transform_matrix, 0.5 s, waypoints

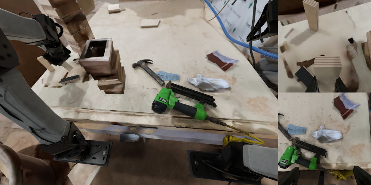R 280 -297 304, 45 0 -89, -2 -100 -1, 92. L 401 498 108, 33 54 -78, 91 -39 11, 29. Camera -21 11 460, 56 9 -82, 10 -99 -5
right matrix: 0.892 -0.016 0.452 0.280 -0.019 -1.000 0.001 -0.297 0.452 -0.009 -0.892 0.304; gripper: 0.092
left matrix: 0.244 0.912 0.328 0.401 0.748 -0.393 0.536 0.498 0.618 0.115 -0.778 0.108; gripper: 0.029

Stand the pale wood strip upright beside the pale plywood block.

right matrix: 0.891 -0.017 0.453 0.280 -0.019 -1.000 0.000 -0.297 0.453 -0.009 -0.891 0.304
left matrix: 0.293 0.709 0.642 0.364 0.291 -0.705 0.646 0.575 0.911 -0.003 -0.413 0.099; gripper: 0.018
